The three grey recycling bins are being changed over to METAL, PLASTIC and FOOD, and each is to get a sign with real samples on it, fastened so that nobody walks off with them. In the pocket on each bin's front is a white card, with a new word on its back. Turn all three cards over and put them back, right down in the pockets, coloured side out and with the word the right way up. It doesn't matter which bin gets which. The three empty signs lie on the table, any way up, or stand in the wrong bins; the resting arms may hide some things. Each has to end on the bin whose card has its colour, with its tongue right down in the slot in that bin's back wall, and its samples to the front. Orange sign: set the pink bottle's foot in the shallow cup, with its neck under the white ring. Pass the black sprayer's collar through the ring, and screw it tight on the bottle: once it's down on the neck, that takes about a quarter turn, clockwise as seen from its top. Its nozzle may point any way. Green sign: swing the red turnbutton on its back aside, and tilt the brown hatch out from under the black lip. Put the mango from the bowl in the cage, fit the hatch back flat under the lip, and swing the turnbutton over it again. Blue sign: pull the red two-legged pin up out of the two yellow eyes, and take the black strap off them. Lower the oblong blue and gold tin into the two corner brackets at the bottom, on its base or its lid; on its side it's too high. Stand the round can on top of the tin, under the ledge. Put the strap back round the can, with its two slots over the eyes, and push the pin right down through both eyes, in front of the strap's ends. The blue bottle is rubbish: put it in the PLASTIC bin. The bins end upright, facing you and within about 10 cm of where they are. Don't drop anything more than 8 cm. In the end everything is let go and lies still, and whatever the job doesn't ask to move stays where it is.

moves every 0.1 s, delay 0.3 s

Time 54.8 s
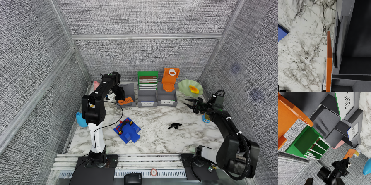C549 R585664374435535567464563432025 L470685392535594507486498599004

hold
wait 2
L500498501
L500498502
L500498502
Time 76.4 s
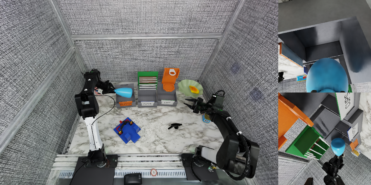C549 R585664374435535567464563432025 L451680412565573520494478597025

L508486502504501498490
L508486502504501498490
L507487501503500498490
L505487501503500498490
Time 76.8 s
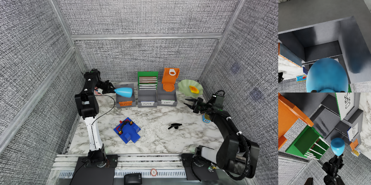C549 R585664374435535567464563432025 L451680412565573521494477597025

L502488500
L500491500
L499495500
hold
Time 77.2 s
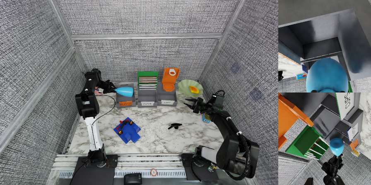C549 R585664374435535567464563432025 L453677413566571522495475597025

L499502500
L499502500
L499502500
L499502500
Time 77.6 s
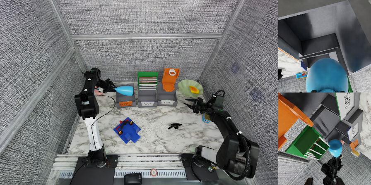C549 R585664374435535567464563432025 L454676413567571523494474596025

L499502500
L499502500
L500502500
L500502500
L500502500
L499502500
L499502500
L500502500
hold
L499514500
L498527500
L498535500
L499530503502500500490
L499517507505500500490
L498512508505500500490
L499511507504500500490
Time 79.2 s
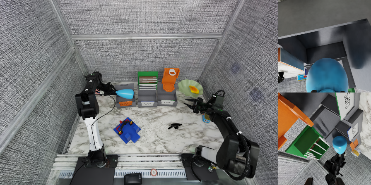C549 R585664374435535567464563432025 L454688411567571519494479598025

L499511505503500500490
L499509503
L499509502
L499509502
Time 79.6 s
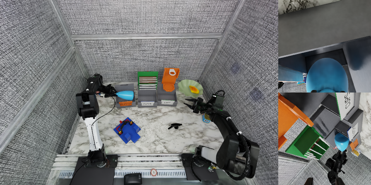C549 R585664374435535567464563432025 L454691412567571521495476597025

L499511502
L499511502
L499511502
L499512501
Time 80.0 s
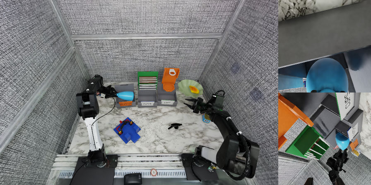C549 R585664374435535567464563432025 L454693412567571522495475597025

L499510501
L499508501
L499506501
L499506500
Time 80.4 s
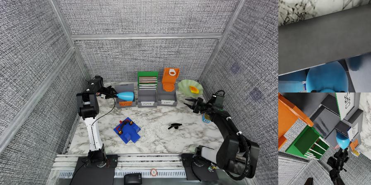C549 R585664374435535567464563432025 L454695412567571523495474596025

L499506500
L499506500
L499506500
L499506500
L499506499
L500505499
L500503499
hold
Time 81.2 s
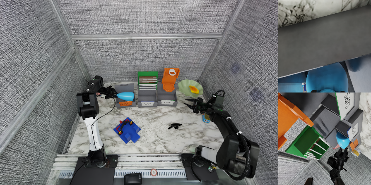C549 R585664374435535567464563432025 L454696413567571523495474596025

hold
hold
R499499505503501493500 L500500500500500500536
R498498509507502487500 L500500500500500500536
